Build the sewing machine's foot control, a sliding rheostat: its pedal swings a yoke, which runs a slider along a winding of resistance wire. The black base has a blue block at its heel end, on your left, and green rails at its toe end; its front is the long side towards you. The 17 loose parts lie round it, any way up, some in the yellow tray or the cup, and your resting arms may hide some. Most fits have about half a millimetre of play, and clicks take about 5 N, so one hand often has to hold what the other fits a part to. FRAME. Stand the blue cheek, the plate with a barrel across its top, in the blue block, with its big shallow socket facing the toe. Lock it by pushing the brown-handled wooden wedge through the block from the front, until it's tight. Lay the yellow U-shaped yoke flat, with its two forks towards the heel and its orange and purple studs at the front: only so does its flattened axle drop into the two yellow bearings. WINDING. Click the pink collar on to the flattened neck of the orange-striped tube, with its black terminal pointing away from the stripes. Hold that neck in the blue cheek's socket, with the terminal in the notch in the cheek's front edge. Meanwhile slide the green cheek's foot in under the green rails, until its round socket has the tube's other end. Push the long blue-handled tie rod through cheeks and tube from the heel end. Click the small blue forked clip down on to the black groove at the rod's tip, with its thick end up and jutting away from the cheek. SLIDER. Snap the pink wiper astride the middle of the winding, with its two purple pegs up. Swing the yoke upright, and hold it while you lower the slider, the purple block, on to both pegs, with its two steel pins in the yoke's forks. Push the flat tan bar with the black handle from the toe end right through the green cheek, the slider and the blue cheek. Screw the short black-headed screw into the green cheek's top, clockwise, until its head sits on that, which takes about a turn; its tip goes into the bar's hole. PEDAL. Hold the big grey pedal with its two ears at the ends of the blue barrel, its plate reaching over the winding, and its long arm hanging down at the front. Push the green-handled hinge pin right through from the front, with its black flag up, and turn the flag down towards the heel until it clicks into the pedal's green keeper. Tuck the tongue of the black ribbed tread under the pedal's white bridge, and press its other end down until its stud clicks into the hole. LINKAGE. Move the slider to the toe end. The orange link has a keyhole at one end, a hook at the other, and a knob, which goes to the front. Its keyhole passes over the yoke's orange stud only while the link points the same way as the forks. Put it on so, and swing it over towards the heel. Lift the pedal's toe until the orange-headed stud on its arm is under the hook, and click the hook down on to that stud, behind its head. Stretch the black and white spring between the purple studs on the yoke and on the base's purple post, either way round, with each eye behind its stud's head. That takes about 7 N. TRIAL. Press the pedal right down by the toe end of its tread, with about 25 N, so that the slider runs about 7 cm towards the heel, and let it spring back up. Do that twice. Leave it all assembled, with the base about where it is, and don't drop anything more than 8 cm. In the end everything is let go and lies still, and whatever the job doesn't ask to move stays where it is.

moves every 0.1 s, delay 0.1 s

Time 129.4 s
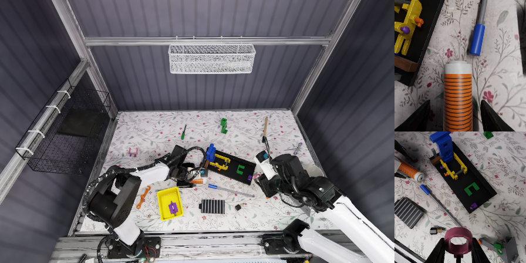C551 R561673326469579552586500551034 L499712344551584517494523403063

L499506499
L499502500
hold
hold
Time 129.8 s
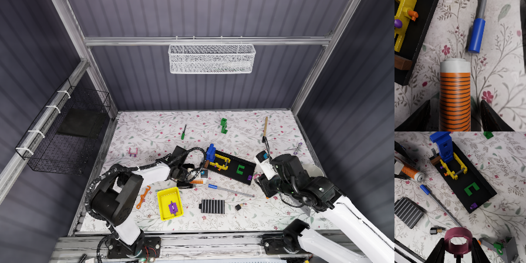C551 R561673326469579552586500551034 L498714343550585516495522403063

L500500500500500500460
L500500500500500500460
L500500500500500500460
L500500499500500500464
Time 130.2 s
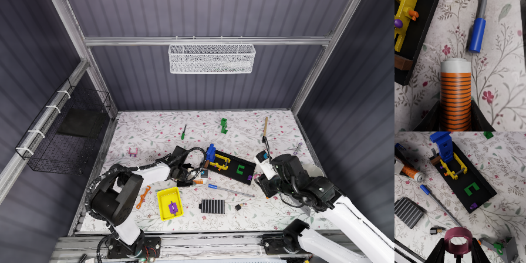C551 R561673326469579552586500551034 L498714344550585516495522403037

L500500500500500500464
L500500500500500500464
L498486495497499501490
L495472490494498503490
L494470489494499503490
L499459494493494500490
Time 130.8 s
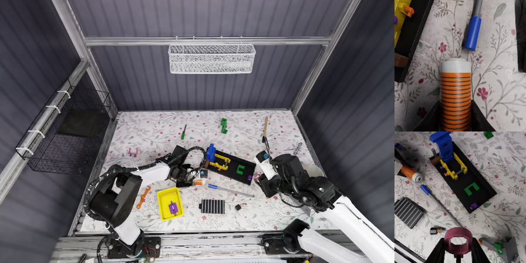C551 R561673326469579552586500551034 L497712341548587513495517402037

L504455499492489497490
L506462500489484496490
L507470498486482496490
L506480494483480496490
